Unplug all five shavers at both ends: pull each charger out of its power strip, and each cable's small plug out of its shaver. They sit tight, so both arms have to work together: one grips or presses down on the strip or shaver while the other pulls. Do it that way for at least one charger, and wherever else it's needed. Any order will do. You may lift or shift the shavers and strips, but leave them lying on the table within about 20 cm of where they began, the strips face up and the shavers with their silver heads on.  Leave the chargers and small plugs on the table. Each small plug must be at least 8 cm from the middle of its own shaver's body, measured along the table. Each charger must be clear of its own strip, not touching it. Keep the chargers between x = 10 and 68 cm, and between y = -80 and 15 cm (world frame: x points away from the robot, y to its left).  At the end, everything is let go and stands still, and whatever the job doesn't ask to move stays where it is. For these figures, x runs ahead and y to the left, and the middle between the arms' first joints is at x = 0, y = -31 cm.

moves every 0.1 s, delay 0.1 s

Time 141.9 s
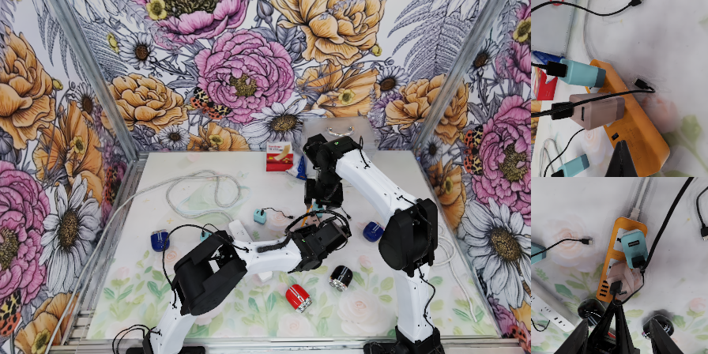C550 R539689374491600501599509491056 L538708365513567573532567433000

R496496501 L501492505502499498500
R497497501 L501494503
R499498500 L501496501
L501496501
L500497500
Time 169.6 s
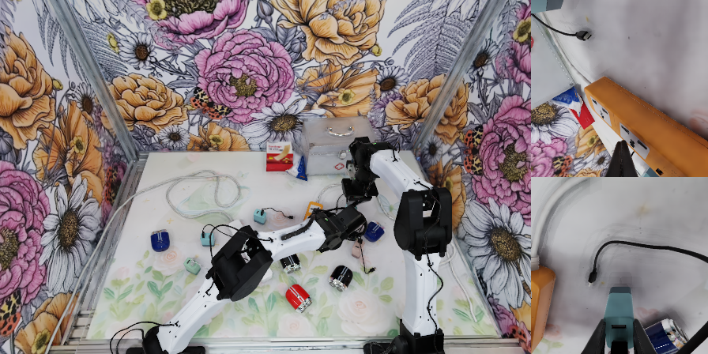C550 R573708390495600502600505507025 L540712380493566575467569436000

R501503498501497501490 L506470503504500495500
R501502499 L505470503504500495500
R502503498 L506469503505500495500
R502503496501499501518 L506470503505500495500
R502500496501499501518 L505472503504499495500
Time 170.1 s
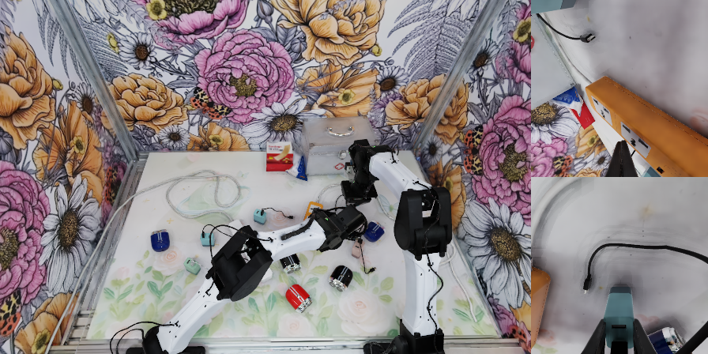C550 R573711391495600503600505508026 L541711380493566575468570436000

R502498497501499501516 L503476503504499496500
R501495498 L501484502503499498500
R501494498 L498495501
R502494497 L498503500
R502494497 L498506500
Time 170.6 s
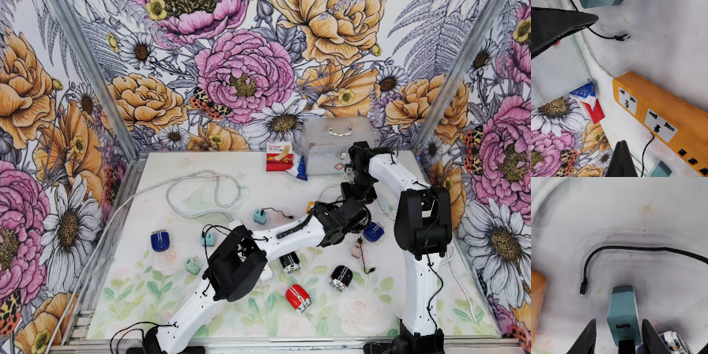C550 R573712390495600503599505509042 L542703381496563577471573439000

R502495498 L499506500
R501497499 L499506500
L499506499
L499506499
L499506499
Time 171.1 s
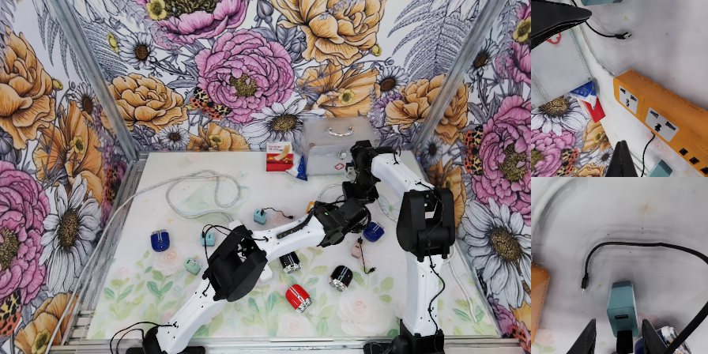C550 R573710390494600504599506509042 L542703381495563578471574439000

L499506499
L500506499
R500488500 L499506500
R500475500 L499505500
R500460500 L499505499
R500451501 L499505499
R500459497 L500505500
R501465490498500499500 L492502496497495496500
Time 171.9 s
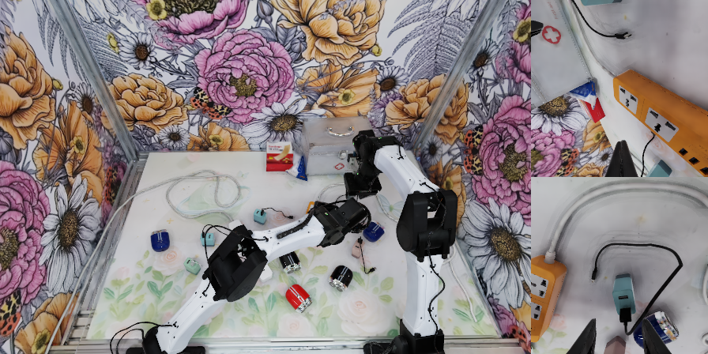C550 R573697392493599507599506510042 L542703381495563578471574439000

R501470485498499499500 L484499493495490491500
R502471481500498499500 L472494488493485487500
R501468481504497499500 L466482484492483482500
R501471481506497500500 L462465485494482478500
R501480481505497499500 L462456487495482476500
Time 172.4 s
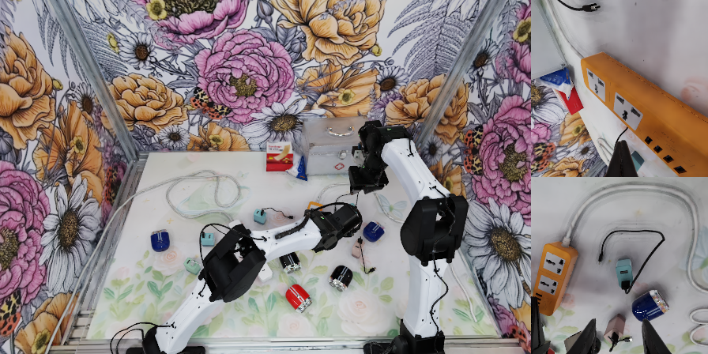C550 R574686386493599509599506511042 L532707375488570570487569429000

R500490487504497499500 L470461490496485479500
R499495490504497499517 L470470488496486481540
R499496491505498499517 L468477485494487483540
R499495491505498499509 L465480483494487484540
R499492491507498499500 L465474485494487483522
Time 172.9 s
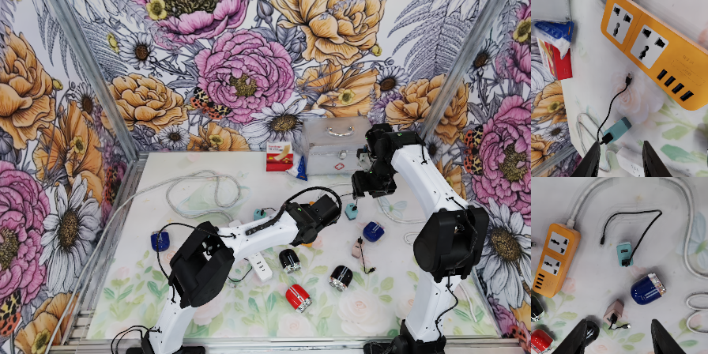C550 R575683378493599511599506513058 L518698370489576565514565426046

R500492491507497499500 L465470485495486482514
R499493490507497499500 L465472484495487483500
R498493491507497499500 L463474482495487483500
R498494491507497499500 L463476481494487484500
R498494492506497499500 L464477482494487484500
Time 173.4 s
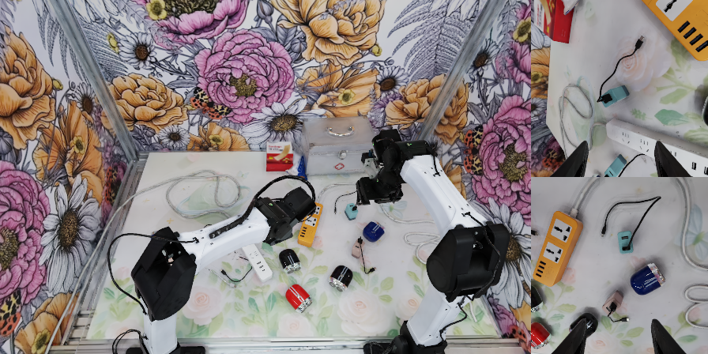C550 R575681372492598517599505516058 L504690365491581559538557427060

R498494491506497499500 L464477482494487484500
R498493491506497499500 L462478480493487484500
R498494491506497499500 L464480480493488485500
R498493491507497499500 L464480480493488485500
R498492491507497499500 L464481479493488484500
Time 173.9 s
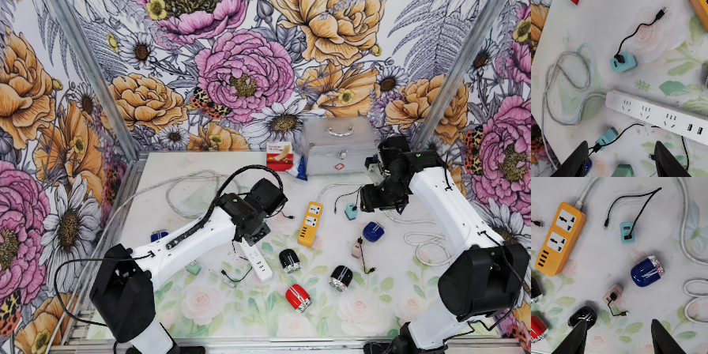C550 R576678366491597523598505518058 L489682360494585552559545433060

R498493491506497499500 L467483479493489485500
R498492492506497499500 L466482478493488485500
R498492491506497499500 L467482478493488485500
R497493492505497499500 L470484479493489486500
R497492492505497499500 L470484478493489485500
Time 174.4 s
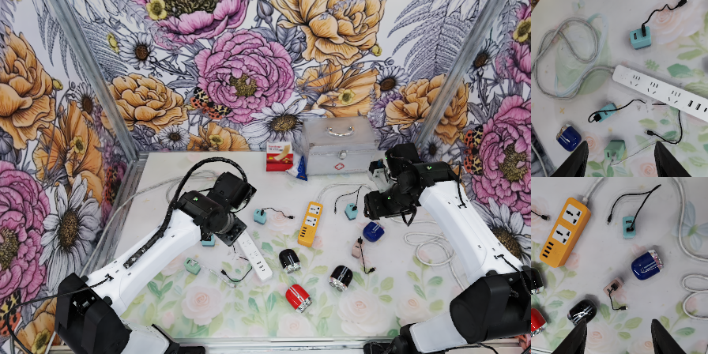C550 R576675360490595528598504521058 L474676355499589546577530444060

R498492493505497499500 L472485478493490485500
R498494493505497498500 L474487479493491486500
R498496497504498498500 L484490482495495489500
R498496498503498499500 L490492484495497491500
R498497500503498499500 L492492486496497491500
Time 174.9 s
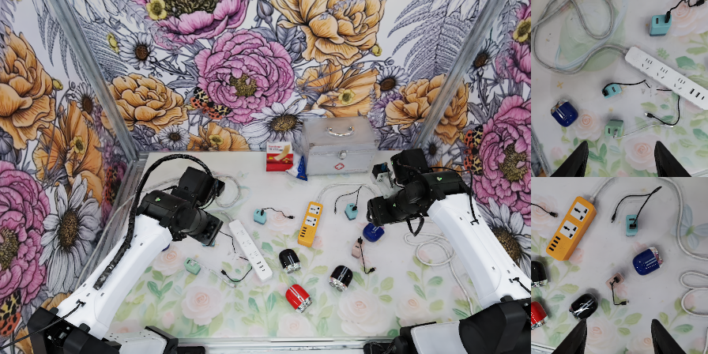C550 R576672356489594533597503524058 L464672351504591540587517454060

R499498499502498499500 L490490487497496491500
R499498499 L491488489499497492500
R499498500502499499500 L494487490500498492500
R499499500 L496488491500499493500
R499499500 L496487492501499493500
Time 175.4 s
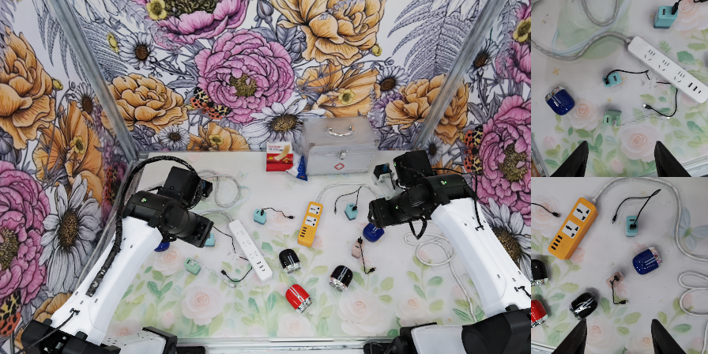C550 R576671354489593535597502525058 L459671348506593536591509460060

R499498500502499499500 L496487493501499493500
R499499500 L497486493502499493500
L500487495502501495500
R498500502 L503487496503502496500
R498501503 L504487497503503496500
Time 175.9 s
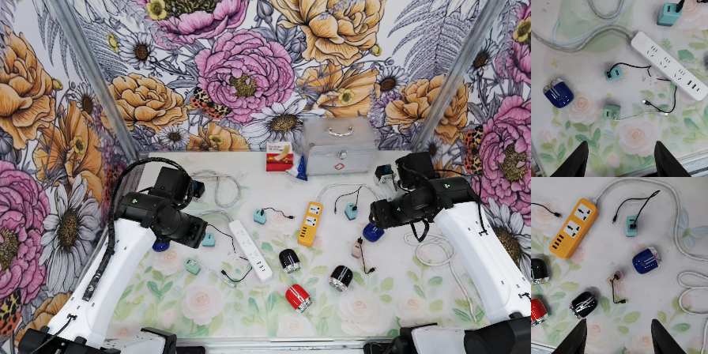C550 R576670354489593536597502525058 L457670347507594534593506463060

R498502503 L503487498503502496500
R499502503 L503487499504502496500
R499501503 L503487499504502496500
R500501503 L503489499504502497500
R500501503 L502492500502502498500
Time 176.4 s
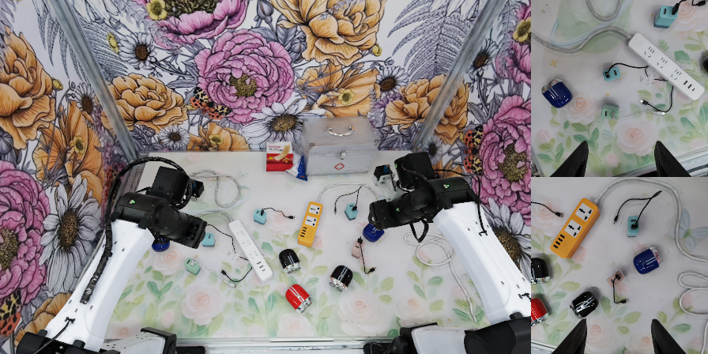C550 R576670354489593536597501526058 L458668346511592537593504463060

R500501503 L501497500
R500501502
L500502500
L500502500
L500502501
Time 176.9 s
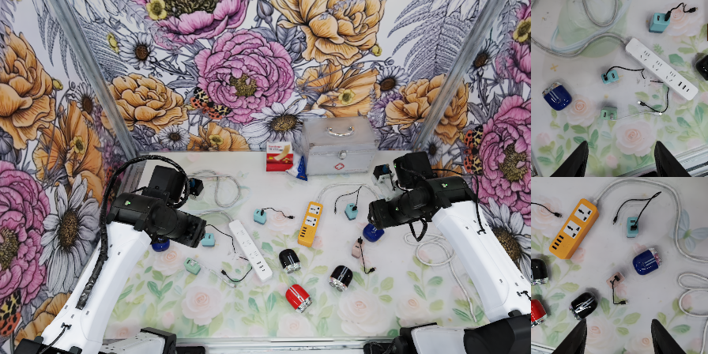C550 R576670354489593536597501526058 L458667346512592537592503462060

L500502501
L500502501
hold
hold
hold
hold
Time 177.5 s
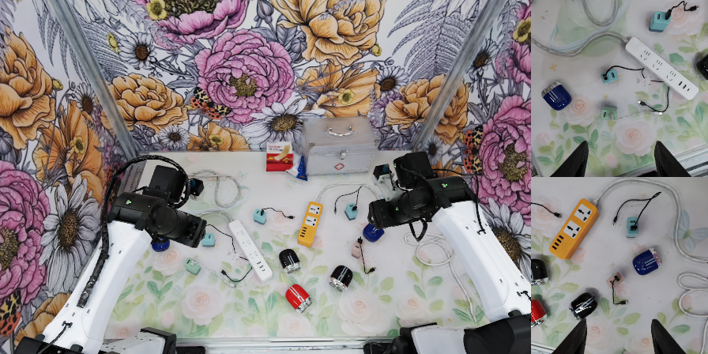C550 R576670354489593536597501526058 L458667346512592536592503462060

hold
hold
hold
hold
hold
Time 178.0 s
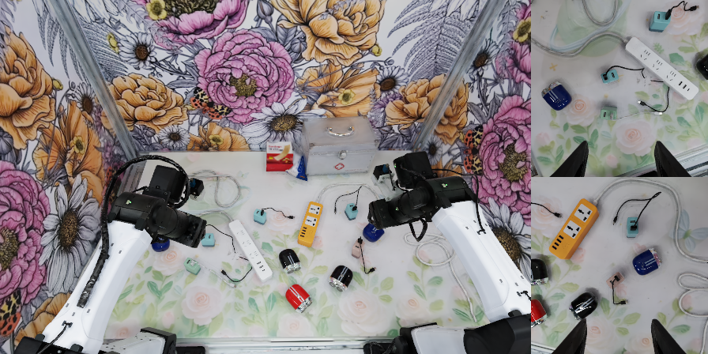C550 R576670354489593536597501526058 L458667346512592536592503462060

hold
hold
hold
hold
hold
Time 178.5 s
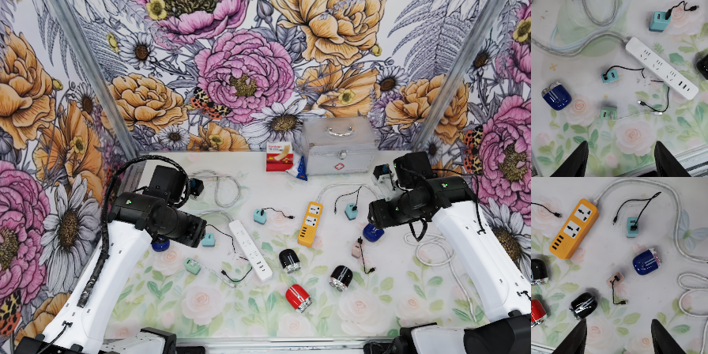C550 R576670354489593536597501526058 L458667346512592536592503462060

done
